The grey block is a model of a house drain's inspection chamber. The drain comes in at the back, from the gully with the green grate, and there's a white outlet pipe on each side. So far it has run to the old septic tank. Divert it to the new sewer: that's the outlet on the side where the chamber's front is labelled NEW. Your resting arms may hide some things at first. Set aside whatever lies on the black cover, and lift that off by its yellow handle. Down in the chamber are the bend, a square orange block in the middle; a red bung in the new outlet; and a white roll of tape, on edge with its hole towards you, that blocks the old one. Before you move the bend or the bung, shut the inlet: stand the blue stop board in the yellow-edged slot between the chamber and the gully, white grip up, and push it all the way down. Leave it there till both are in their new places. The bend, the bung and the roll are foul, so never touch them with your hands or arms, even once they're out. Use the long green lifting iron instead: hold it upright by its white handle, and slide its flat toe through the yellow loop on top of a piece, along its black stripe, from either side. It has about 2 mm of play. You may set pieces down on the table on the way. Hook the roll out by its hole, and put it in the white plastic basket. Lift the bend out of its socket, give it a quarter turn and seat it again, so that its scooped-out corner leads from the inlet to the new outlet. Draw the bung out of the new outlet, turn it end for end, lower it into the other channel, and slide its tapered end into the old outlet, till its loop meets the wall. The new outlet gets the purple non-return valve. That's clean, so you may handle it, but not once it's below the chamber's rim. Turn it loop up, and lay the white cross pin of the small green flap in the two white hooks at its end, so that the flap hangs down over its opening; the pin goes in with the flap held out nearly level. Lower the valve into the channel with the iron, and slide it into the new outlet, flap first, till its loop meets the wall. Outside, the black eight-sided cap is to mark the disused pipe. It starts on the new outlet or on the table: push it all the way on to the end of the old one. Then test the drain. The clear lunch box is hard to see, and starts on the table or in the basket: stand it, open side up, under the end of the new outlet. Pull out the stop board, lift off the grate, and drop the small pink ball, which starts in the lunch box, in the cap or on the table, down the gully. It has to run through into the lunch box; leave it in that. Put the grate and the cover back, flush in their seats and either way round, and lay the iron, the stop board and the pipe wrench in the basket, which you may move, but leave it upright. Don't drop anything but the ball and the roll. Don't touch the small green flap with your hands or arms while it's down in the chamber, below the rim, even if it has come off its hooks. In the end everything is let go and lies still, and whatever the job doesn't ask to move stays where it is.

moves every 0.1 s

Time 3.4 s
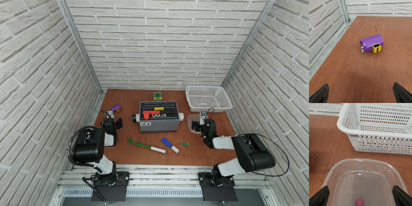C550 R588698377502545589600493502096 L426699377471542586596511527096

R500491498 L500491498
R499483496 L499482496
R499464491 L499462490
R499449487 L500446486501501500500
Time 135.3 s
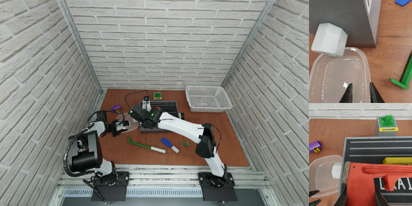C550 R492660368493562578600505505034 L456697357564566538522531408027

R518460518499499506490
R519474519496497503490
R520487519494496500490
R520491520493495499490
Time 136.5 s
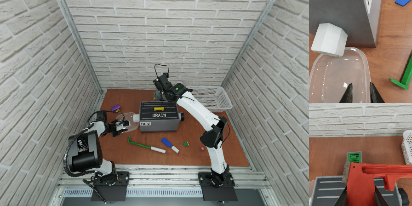C550 R519643395496564576600504501034 L456697357564566538522531408027

R512519529493492500490
R512519532494491501490
R512517533495491502490
R511516532497491502490
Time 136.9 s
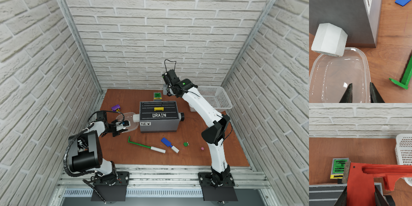C550 R530645404498567574600501502034 L456697357564566538522531408027

R514516534497491503490
R517518536497490503490
R530529542495490502490
R541538547494490500490
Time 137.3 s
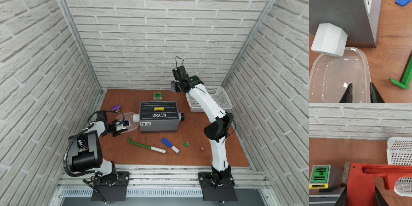C550 R545647413499570571600498503034 L456697357564566538522531408027

R547545546493489500490
R548552544492488501490
R545558539492486502490
R542560536492486503490
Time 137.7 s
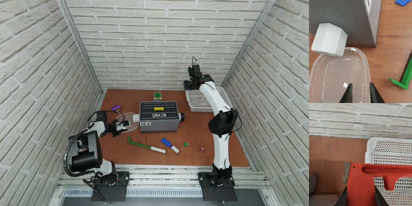C550 R570658424502576565600493504034 L456697357564566538522531408027

R539563531492485505490
R539564528493486506490
R537568522493486507490
R536571518494487508490
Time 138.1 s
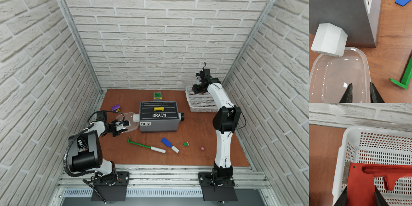C550 R591674429501582557599492509034 L456697357564566538522531408027

R529570514494488509490
R522568511495488510490
R510562511497489511490
R501558511499490511490
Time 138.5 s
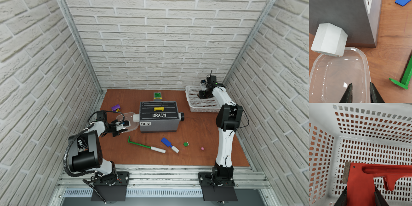C550 R605692429499587550599494512034 L456697357564566538522531408027

R490554513501491511490
R484553514502492510490
R480545515503492510490
R479537516504493510490
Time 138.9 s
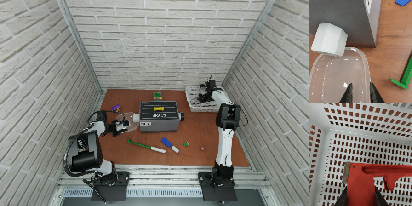C550 R607703431498587548599495514034 L456697357564566538522531408027

R479530514504494509490
R479528511503495509490
R480528507501495508490
R481530504499495508490
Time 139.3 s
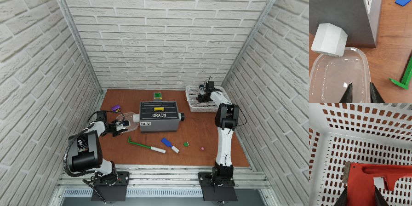C550 R606706433498586551599494515034 L456697357564566538522531408027

R481528502499495509490
R482525502499496509490
R482521503500496508490
R483520503500496508490
